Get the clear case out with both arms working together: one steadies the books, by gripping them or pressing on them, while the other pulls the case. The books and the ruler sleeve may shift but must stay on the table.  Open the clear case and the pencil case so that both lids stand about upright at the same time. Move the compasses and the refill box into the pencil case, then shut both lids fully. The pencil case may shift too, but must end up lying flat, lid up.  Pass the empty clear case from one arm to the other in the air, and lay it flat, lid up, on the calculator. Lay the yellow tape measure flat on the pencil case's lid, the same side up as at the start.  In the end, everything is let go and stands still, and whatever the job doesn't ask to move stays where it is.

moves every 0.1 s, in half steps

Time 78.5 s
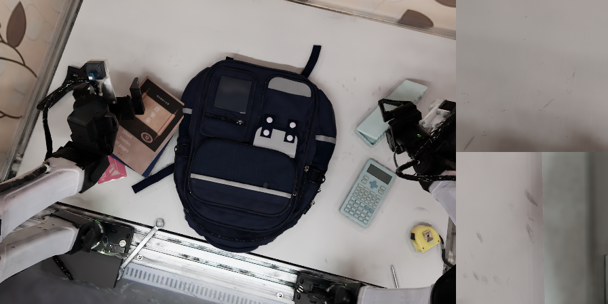C580 R596675307487566574548569446070 L432664324495543590600507502094

R506502515
R504502507
hold
hold
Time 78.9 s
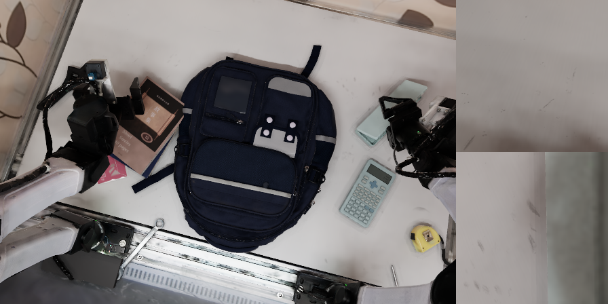C580 R597675308488566574548569446070 L432664324495543590600507502094

R500500500498500500460
R500500500500498500460
R498500500498498500460
R498502499498498500477
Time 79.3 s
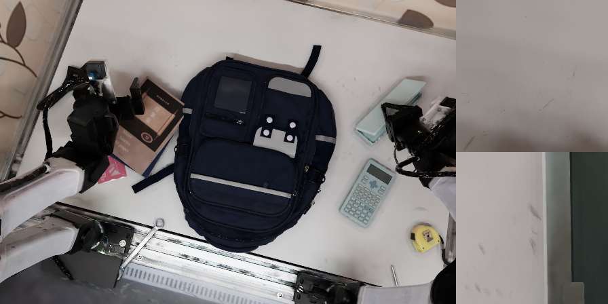C580 R597675309489566574548569446016 L432664324495543590600507502094

R498502499498498500485
R497502497
R497502497
R497502497
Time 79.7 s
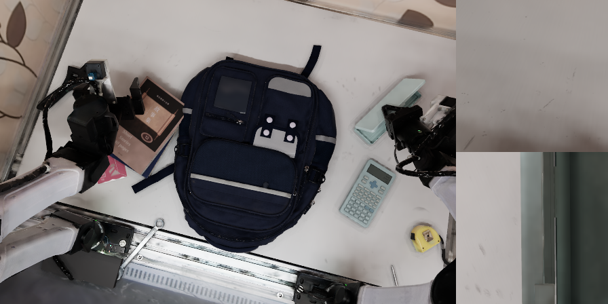C580 R597675309488566574548569446006 L432664324495543590600507502094

R497502497
R497502497
R497502497
R497502497
R497502497
R495502497487500489500
R496504499474500478500
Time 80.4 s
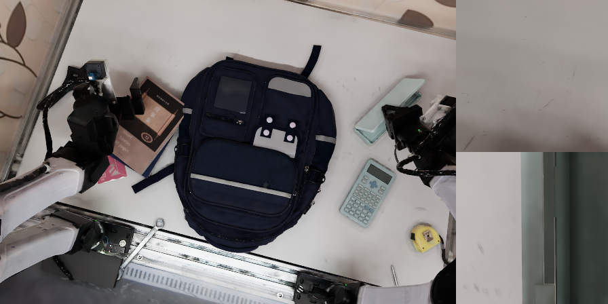C580 R597675309489568573550567445006 L432664324495543590600507502094

R496504499463500468500
R500504498460502462500
R509504494457506459500
R514510490455508458500
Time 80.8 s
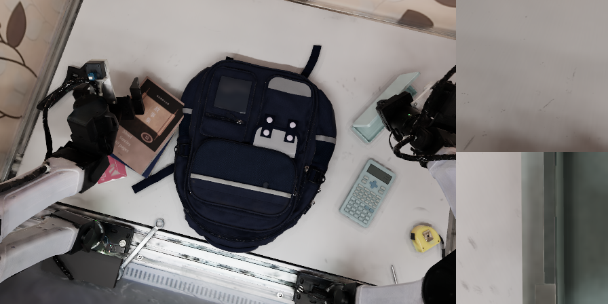C580 R594673312499580560561548437006 L432664324495543590600507502094

R515512486452508456500
R515512484452508454500
R517510484452508454500
R518510483454508454500
